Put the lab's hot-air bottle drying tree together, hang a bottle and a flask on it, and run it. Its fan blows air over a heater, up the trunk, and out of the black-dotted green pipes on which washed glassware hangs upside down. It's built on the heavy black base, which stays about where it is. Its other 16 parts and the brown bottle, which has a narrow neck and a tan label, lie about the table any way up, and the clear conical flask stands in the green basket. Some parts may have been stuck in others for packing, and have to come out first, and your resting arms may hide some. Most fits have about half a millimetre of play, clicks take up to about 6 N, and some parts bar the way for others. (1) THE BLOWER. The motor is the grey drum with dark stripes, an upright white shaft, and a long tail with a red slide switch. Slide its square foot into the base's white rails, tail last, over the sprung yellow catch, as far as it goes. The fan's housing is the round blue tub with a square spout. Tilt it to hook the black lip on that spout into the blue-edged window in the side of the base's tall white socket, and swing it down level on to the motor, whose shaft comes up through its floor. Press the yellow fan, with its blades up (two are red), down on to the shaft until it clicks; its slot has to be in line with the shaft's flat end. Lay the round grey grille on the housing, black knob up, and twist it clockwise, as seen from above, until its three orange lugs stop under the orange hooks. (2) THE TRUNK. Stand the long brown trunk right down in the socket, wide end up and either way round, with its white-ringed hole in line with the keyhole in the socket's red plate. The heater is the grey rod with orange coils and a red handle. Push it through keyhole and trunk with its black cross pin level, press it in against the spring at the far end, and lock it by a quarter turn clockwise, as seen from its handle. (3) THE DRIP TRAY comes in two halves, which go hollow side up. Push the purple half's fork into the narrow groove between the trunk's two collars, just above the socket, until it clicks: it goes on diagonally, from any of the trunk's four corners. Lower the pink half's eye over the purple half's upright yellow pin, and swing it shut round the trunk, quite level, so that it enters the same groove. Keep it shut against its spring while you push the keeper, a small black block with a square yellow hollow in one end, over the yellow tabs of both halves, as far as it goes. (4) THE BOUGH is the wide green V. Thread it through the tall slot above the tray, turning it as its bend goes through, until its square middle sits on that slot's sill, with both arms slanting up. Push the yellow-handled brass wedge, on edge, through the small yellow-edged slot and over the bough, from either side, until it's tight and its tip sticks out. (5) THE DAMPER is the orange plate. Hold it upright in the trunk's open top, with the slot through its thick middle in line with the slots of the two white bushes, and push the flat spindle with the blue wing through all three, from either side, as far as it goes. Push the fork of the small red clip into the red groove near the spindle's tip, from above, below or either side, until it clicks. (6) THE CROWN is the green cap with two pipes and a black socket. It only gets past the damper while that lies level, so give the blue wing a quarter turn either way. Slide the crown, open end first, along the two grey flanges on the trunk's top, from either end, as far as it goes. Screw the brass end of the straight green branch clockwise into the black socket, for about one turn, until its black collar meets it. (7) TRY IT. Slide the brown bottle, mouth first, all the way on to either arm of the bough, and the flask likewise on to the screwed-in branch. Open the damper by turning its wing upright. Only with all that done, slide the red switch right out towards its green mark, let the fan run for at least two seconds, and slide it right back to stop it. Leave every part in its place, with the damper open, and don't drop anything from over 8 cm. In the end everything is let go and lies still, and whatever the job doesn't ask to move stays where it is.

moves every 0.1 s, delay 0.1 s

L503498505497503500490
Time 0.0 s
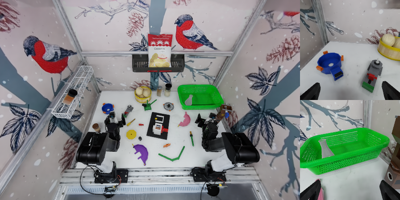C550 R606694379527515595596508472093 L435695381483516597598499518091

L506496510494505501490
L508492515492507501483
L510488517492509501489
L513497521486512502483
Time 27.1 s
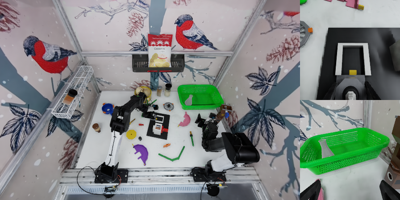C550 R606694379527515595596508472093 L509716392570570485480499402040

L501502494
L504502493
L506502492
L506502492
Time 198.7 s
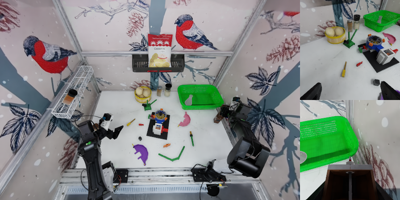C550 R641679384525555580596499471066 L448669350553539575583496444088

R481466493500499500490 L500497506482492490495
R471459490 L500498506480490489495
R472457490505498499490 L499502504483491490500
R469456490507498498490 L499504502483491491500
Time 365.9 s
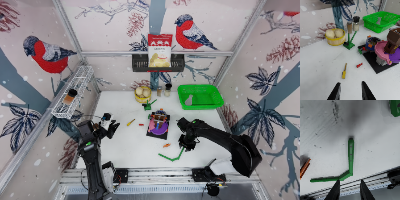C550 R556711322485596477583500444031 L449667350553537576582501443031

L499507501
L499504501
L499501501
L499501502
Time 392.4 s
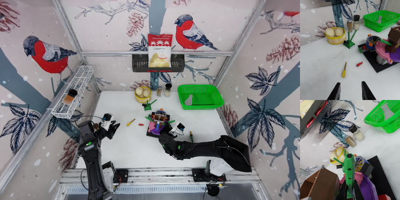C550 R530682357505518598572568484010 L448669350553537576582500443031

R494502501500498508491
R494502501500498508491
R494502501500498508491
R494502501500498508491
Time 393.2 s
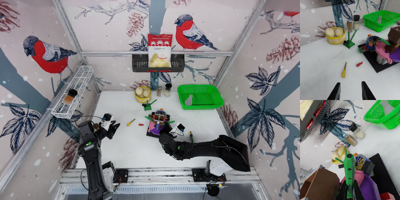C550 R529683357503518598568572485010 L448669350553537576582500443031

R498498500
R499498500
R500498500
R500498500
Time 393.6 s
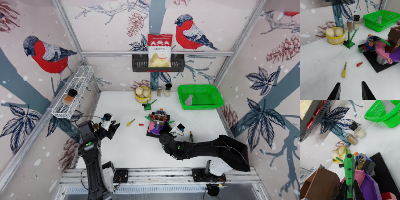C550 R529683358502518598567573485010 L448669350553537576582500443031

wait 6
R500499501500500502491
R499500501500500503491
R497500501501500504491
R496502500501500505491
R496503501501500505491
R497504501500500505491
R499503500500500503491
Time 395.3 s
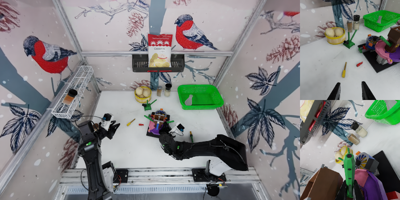C550 R528683358501517599563576486010 L448669350553537576582500443031

R500503499
R501503500
R501502500
hold
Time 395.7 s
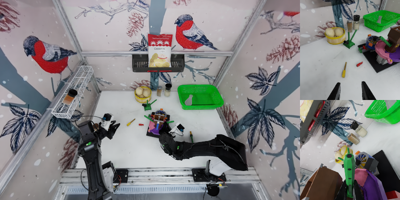C550 R528684358501517599563576486010 L448669350553537576582500443031

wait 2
R500502500
R501503500
R501504500
R501504500
R500503500
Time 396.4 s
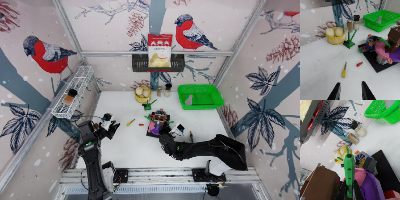C550 R528685358501517599563576486010 L448669350553537576582500443031

R500503500
R500503500
R500502500
R500502500
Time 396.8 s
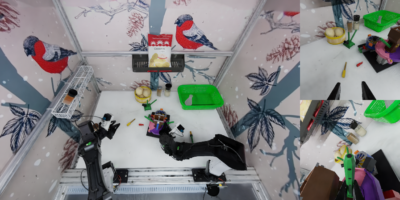C550 R528685358501517599563577486010 L448669350553537576582500443031

R500502500
hold
hold
hold
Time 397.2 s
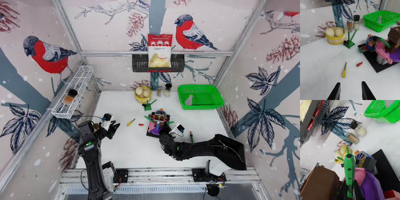C550 R528685358501517599562577486010 L448669350553537576582500443031

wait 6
R500501500500500500514
R500500500500500500511
R500499493500500500509
R500495486
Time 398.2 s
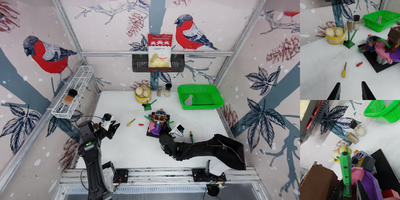C550 R528686358501518598564576486021 L448669350553537576582500443031

R500492481
R503490480501502503500
R506486484502504504500
R508486488502505505500
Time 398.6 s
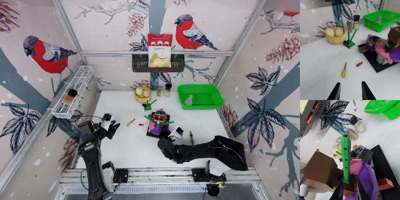C550 R526687352498519598566574487021 L448669350553537576582500443031

R507487490502505505500
R505486491503504505500
R504484491503504506500
R503482491503504506500
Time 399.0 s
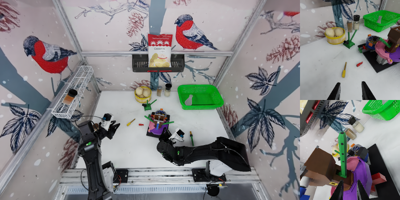C550 R527688349499520598567573486021 L448669350553537576582500443031

R504482493503504506500
R503481497503504507500
R502481499504504507500
R501481500504504507500
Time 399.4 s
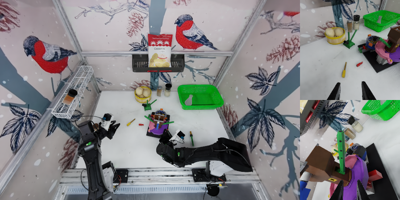C550 R528688347500520598568572485021 L448669350553537576582500443031

R500480501504504507500
R500481500504503507500
R500483500503503507500
R500489500502502505500
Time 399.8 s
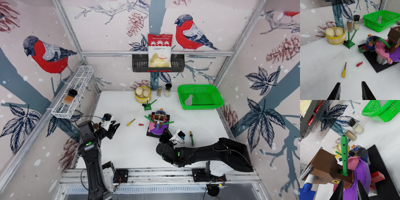C550 R528685347501518598564575486021 L448669350553537576582500443031

R500494501
R500499500
hold
hold
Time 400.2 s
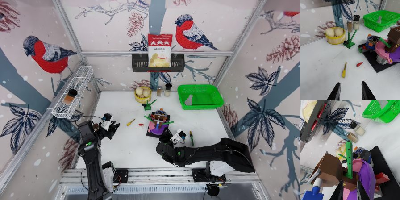C550 R528683347502517599562577486021 L448669350553537576582500443031

hold
hold
R510499497 L500513507499501500500
R520497494500499499500 L501527514499503500500
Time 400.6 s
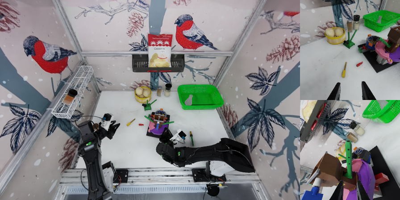C550 R528683347502517599562577486021 L448669350553537576582500443031

R527497491 L500536518499503501500
R533500489499499496500 L499539522499503502500
R536503489499499494500 L497534524502503504500
R537504489499499494500 L497530524504503504500
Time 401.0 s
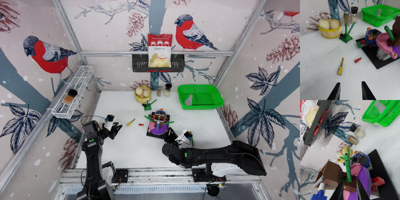C550 R537679344500516599559579487021 L450684355558542570579493439031

R540504488499499494500 L497529524505503505505
R542504487499499493500 L497528524506503505505
R545504486499499492500 L497529525506503505500
R534507490499500492500 L497519519506502505500
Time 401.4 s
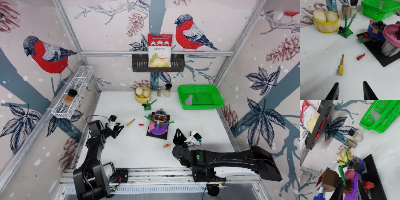C550 R551675339498515599558581489021 L450697361561544567577491436035

R525510493497500488500 L498520520507503506500
R520513496495500485500 L498523522507503506500
R515513497495499485500 L498524518505503505500
R515507497495499487500 L498528518504503505500
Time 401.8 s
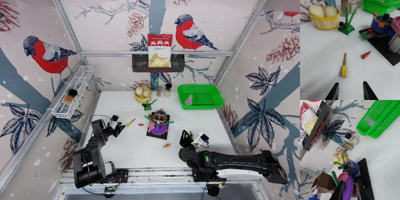C550 R557676338500518598566574486021 L450705366562544565575493434035

R515503496494498489500 L498527521506504505500
R511503497495498491500 L499522518505503504500
R510505498492498486500 L498509514506502504500
R509508499488498480500 L497493512508501505500
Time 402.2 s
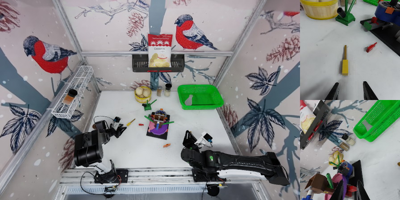C550 R561674337501521598571569484021 L450713368563545563573492432035

R509506500485497476500 L497492510507501504500
R511508500483496474500 L498494507505501503500
R513511500481495472500 L498496506504501503500
R513512499480494471500 L499497505503500502500
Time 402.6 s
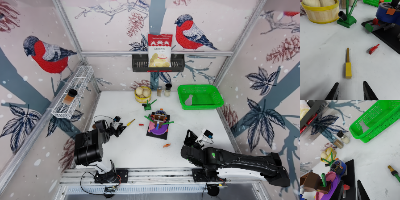C550 R563673338504531595581555479021 L450712370563544564573496431035

R512512498479492471500 L499499503
R511512498478491472500
R512511497477490473500
R511510497476489475500
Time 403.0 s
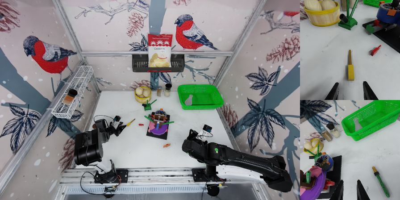C550 R567673338509546588592531474021 L450711371562544565573499431035

R510510496475487476500
R510510496474486478500
R510510496474484480500
R509510495473483481500
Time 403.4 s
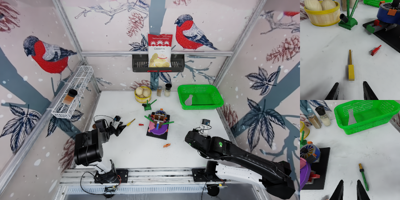C550 R573672339514563576597506478021 L450711371562544565573499431035

R508509495472480484500
R506508495472479487500
R506508495472477490500
R504508494472475493500
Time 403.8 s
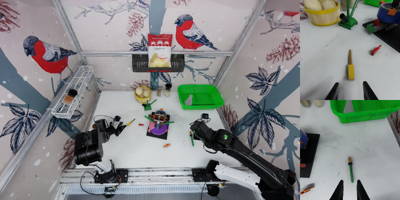C550 R577672340515576563599491487021 L450711371562544565573499431035

R504507494473473497500
R503505494475471501500
R503504494478469506500
R501504495480468510500
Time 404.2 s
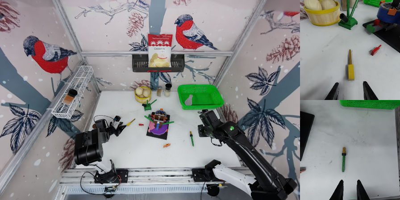C550 R584672340508589545599488505021 L450711371562544565573499431035

R500503496484467515500
R498501497489466518500
R497499498496466522500
R495496499502467524500
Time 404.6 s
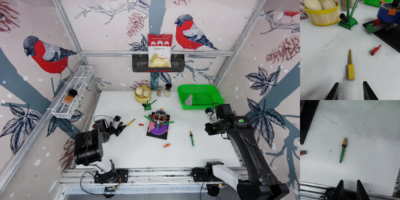C550 R592672340487594531596505527021 L450711371562544565573499431035

R495494501509469525500
R494492503514471525500
R494490504520475524500
R494490505524478523500
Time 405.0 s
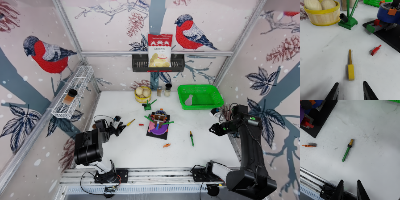C550 R596671340467588535589517542021 L450711371562544565573499431035

R494491505527483521500
R494492505528486520500
R495491506530489517500
R497489507531492515500
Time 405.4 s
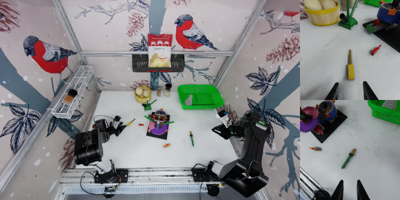C550 R599670340453573550582517554021 L450711371562544565573499431035

R498489508532495512500
R499487508533498510500
R492487511530499508500
R485487514526500506500
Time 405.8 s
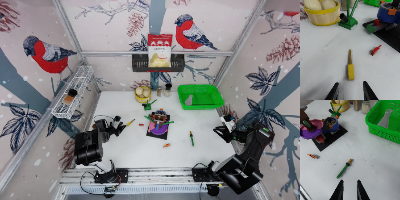C550 R600670341449554566581506558021 L450711371562544565573499431035

R481488516522500505500
R481488517519501507500
R480490519513501508500
R479493519508501509500
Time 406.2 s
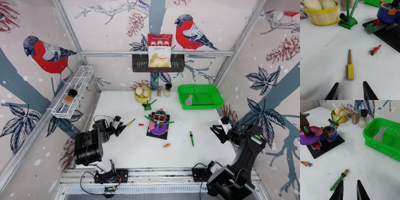C550 R595669344450546574581495558021 L450712371562544565573499431035

R480493517505500509500
R490496514503502508500
R494498512501503507500
R494501511500502506500
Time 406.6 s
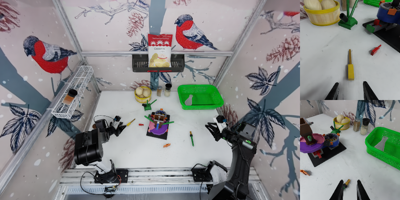C550 R589667347449540576581494558021 L450712371562544565573499431035

R491502509500500506500
R492503508500500505500
R492502507500500504500
R492502506500500504500
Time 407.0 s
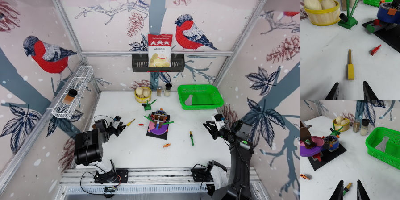C550 R586667349448540576582497558021 L450712371562544565573498431035

R492503506500500504500
R494504505500500504500
R496503504500500503500
R498502503
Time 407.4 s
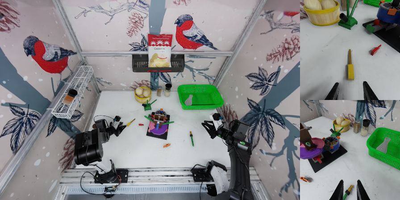C550 R584668350449540576582498557021 L450712371562544565573498431035

R498503502
R498503502501498503500
R498503501501498503500
R497502500501497503500
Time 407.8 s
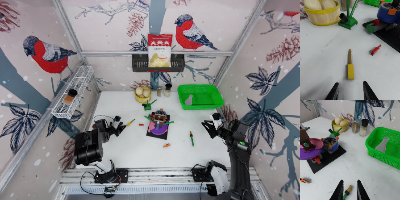C550 R585668351449540576583498556021 L450712371562544565573498431035

R497499500501498502500
R497498500
R498499499
hold
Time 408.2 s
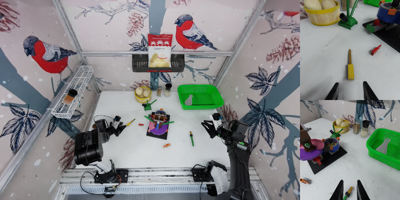C550 R584668351447538576582498557021 L450712371562544565573498431035

hold
hold
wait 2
L504505503
L507511506500499501500
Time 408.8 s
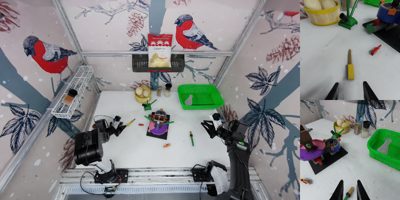C550 R584668350447538576582498558021 L450713371562544564573497431035

L508516509
L507514511502497502500
L502506512504497502500
L501502513505497502500
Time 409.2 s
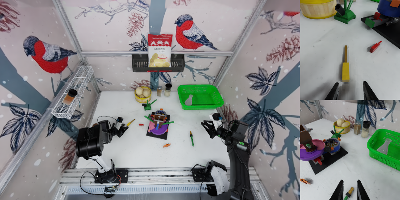C550 R584668350447538576582499558021 L454719371562546563573495432035

L500501514505497502500
L502503512504497502500
L502502511504498502500
L502501511504498502500
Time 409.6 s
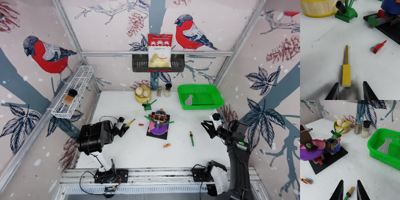C550 R584668350447538576582499558021 L455721373561546564574496433035

L500499510504498502500
L500500510503499501500
L501500511504499501500
L501499510503499501500
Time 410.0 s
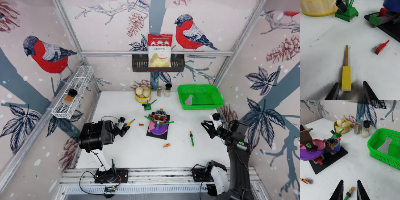C550 R584668350447538576582499558021 L456723374561546565574496433035

L500496510504499502500
L498496508503499501500
L498496508503499501500
L498496508503499501500
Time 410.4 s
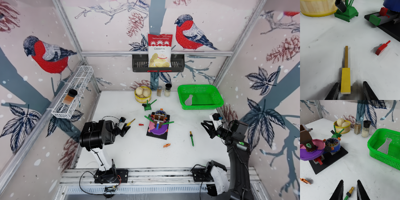C550 R584668350447538576582499558021 L456723374561546565574497433035

L498496507502499501500
L498496506
L499497505
L500498503
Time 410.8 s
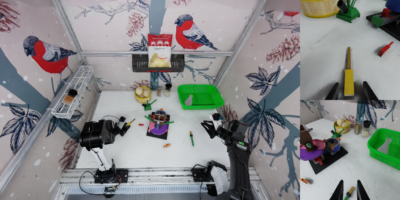C550 R584668350447538576582499558021 L455722376560545566575498434035

hold
hold
hold
hold
L500500500501500500465
